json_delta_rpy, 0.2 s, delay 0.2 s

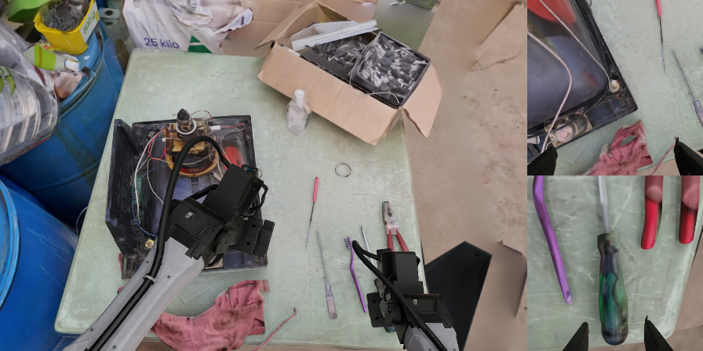R 187 -257 65, 21 -20 -96, 11 -97 23, 41. L 296 65 212, 35 -17 -92, -28 -96 7, 91. Camera 33 20 931, 47 1 -88, 4 -100 1

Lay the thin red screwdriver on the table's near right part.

{"right": {"position": {"x": 15.3, "y": -33.5, "z": 38.5}, "rotation": {"roll": 3.9, "pitch": -2.9, "yaw": -6.3}}, "left": {"position": {"x": 19.6, "y": -39.6, "z": -16.8}, "rotation": {"roll": -1.3, "pitch": 1.2, "yaw": 0.2}, "grip": 0.92}}
